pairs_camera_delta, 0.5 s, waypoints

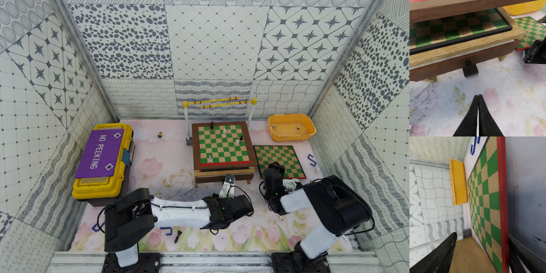R 323 162 932, 34 -37 87, -8 91 41, 75. L 89 241 809, 20 -11 97, 96 22 -17, 0. Camera 879, 1 -63 -78

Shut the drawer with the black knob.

R: position x=-14 y=+27 z=-21 rotation rx=-4.0 ry=-1.2 rz=-0.2 grip=-35
